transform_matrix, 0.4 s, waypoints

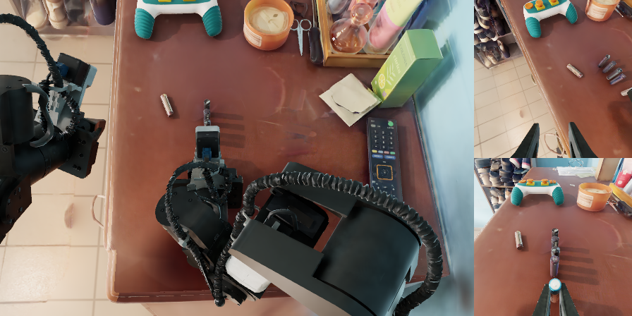R 312 -20 43, 95 -1 -32, 0 -100 2, 10. L 326 148 122, 68 -32 -66, -42 -91 1, 30. Camera 10 -6 732, 39 -8 -92, -4 -100 7
right matrix: 0.316 -0.002 0.949 0.312 0.018 -1.000 -0.009 -0.020 0.949 0.020 -0.316 0.043; gripper: 0.010
left matrix: 0.602 -0.416 0.682 0.326 -0.270 -0.909 -0.317 0.148 0.752 0.007 -0.660 0.122; gripper: 0.030

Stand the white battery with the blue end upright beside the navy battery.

right matrix: 0.300 -0.020 0.954 0.316 0.009 -1.000 -0.024 -0.020 0.954 0.016 -0.300 0.049; gripper: 0.000
left matrix: 0.602 -0.417 0.681 0.326 -0.270 -0.909 -0.318 0.148 0.752 0.008 -0.659 0.123
